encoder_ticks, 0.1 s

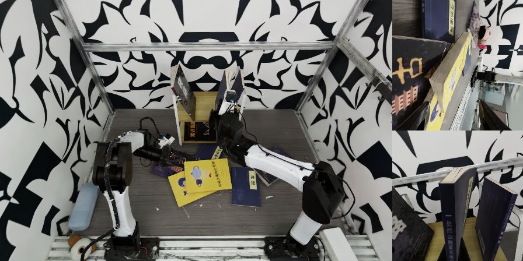R joints 44 99 77 26 46 6, 451 -42 351, 100 -4 3, -4 -99 -14, 6. L joints -2 116 74 -59 66 19, 331 144 97, -9 -91 -41, -16 -39 91, 58. Camera -120 67 891, 62 -1 -78, -1 -100 0
2551,3180,2927,2341,2574,2112,6,2030,3365,2895,1376,2794,2261,58

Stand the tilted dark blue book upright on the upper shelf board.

2529,3202,2943,2349,2551,2116,0,2030,3365,2895,1376,2794,2261,59
